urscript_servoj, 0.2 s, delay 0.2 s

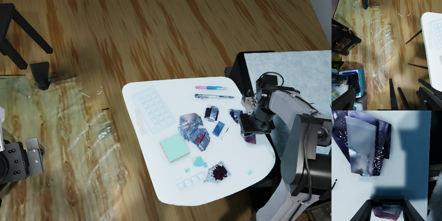R joints -21 111 70 -49 1 -15, 314 -347 17, -1 0 -100, -10 -100 0, 44. L joints 13 77 99 -84 6 11, 276 280 324, 48 1 -88, 1 -100 0, 92. Camera 69 11 816, 44 -10 -89, -22 -98 0
servoj([-0.3675, 1.9350, 1.2190, -0.8556, 0.0127, -0.2698]) # right
rq_move(133) # right
servoj([0.2279, 1.3363, 1.7353, -1.4658, 0.1113, 0.1916]) # left
rq_move(0) # left

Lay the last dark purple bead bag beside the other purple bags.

servoj([-0.3693, 1.9407, 1.2131, -0.8403, 0.0151, -0.2704]) # right
rq_move(142) # right
